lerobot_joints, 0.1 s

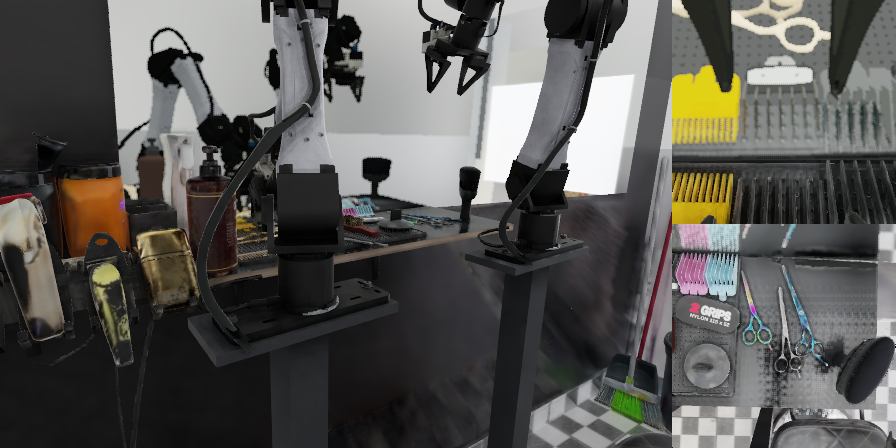R joints -14 77 98 -85 -5 -12, 270 -280 310, 44 -1 -90, -1 -100 1, 92. L joints -26 111 54 13 -18 -15, 442 74 41, 75 -2 -66, -4 -100 -2, 54. Camera -388 451 220, 81 -55 -22, -56 -83 1
{"right_j1.pos": -13.9, "right_j2.pos": 77.4, "right_j3.pos": 97.7, "right_j4.pos": -85.1, "right_j5.pos": -5.0, "right_j6.pos": -12.2, "right_grip.pos": 100, "left_j1.pos": -26.1, "left_j2.pos": 110.9, "left_j3.pos": 53.6, "left_j4.pos": 13.0, "left_j5.pos": -18.1, "left_j6.pos": -15.3, "left_grip.pos": 59}

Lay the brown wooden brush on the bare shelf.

{"right_j1.pos": -13.9, "right_j2.pos": 77.4, "right_j3.pos": 97.7, "right_j4.pos": -85.1, "right_j5.pos": -5.0, "right_j6.pos": -12.2, "right_grip.pos": 100, "left_j1.pos": -26.2, "left_j2.pos": 110.9, "left_j3.pos": 53.9, "left_j4.pos": 12.4, "left_j5.pos": -18.4, "left_j6.pos": -15.7, "left_grip.pos": 67}
